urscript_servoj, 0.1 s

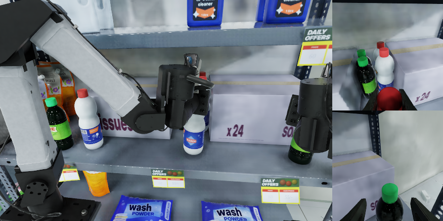R joints 42 30 6 15 72 9, 230 -317 199, 87 -50 -5, -50 -87 -2, 64. L joints -68 94 41 45 -54 -5, 277 -18 215, 97 -24 -7, -24 -97 -2, 30. Camera -250 -13 410, 89 15 -43, 14 -99 -4
servoj([0.7389, 0.5277, 0.1068, 0.2690, 1.2504, 0.1626]) # right
rq_move(79) # right
servoj([-1.1873, 1.6417, 0.7243, 0.7919, -0.9428, -0.0837]) # left
rq_move(172) # left

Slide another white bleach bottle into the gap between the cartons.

servoj([0.7460, 0.5069, 0.0653, 0.2735, 1.2595, 0.1600]) # right
rq_move(78) # right
servoj([-1.1323, 1.7302, 0.8793, 0.8279, -0.9196, -0.0624]) # left
rq_move(255) # left
